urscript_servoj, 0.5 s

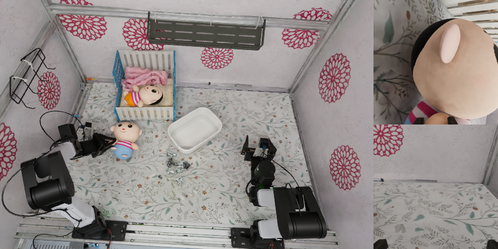R joints 4 86 10 72 11 -4, 359 -308 141, 99 -11 -5, -10 -99 8, 82. L joints 25 98 48 -18 54 -18, 350 315 70, 54 -64 -55, 23 -51 83, 20. Camera -95 -17 975, 52 1 -85, 5 -100 2
servoj([0.0745, 1.5079, 0.1830, 1.2629, 0.1896, -0.0737]) # right
rq_move(28) # right
servoj([0.4448, 1.7169, 0.8343, -0.3192, 0.9406, -0.3178]) # left
rq_move(200) # left

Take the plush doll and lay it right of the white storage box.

servoj([0.1118, 1.3478, 0.2556, 1.0156, 0.0266, -0.3228]) # right
rq_move(62) # right
servoj([0.2767, 1.4844, 0.9348, -0.4750, 0.8460, -0.5338]) # left
rq_move(255) # left
